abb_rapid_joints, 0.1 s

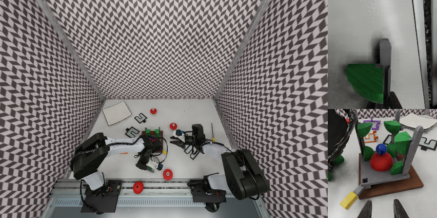R joints 11 83 27 9 -61 -42, 251 -103 110, 17 93 -34, 98 -18 -1, 25. L joints -59 105 60 -58 9 51, 106 74 22, -27 10 -96, -90 32 28, 14. Camera -45 -55 799, 63 1 -77, 0 -100 -1
T_ROB_R: MoveAbsJ [11.5,82.8,27.3,9.4,-60.7,-42.4], vmax, fine, tool0;
T_ROB_R: g_MoveTo 25.4;
T_ROB_L: MoveAbsJ [-58.9,105.2,60.0,-58.0,8.9,50.9], vmax, fine, tool0;
T_ROB_L: g_MoveTo 13.9;

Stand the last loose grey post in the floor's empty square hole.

T_ROB_R: g_MoveTo 25.8;
T_ROB_L: MoveAbsJ [-59.0,101.9,63.5,-64.5,8.9,50.9], vmax, fine, tool0;
T_ROB_L: g_MoveTo 0.0;
